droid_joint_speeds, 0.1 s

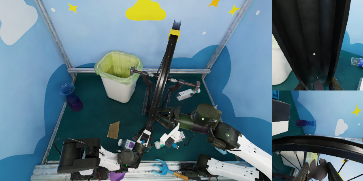R joints 55 51 61 -21 -13 -94, 159 -24 371, 37 91 -19, 6 18 98, 32. L joints -86 89 22 86 -56 20, 167 -8 224, 87 -46 17, -45 -89 -9, 30. Camera -101 86 870, 61 -4 -79, -3 -100 3

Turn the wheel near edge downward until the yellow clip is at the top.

[0.05, 0.01, 0.00, 0.02, 0.05, 0.01, 0.70, 0.00, 0.01, 0.00, 0.01, 0.00, 0.00, 0.70]
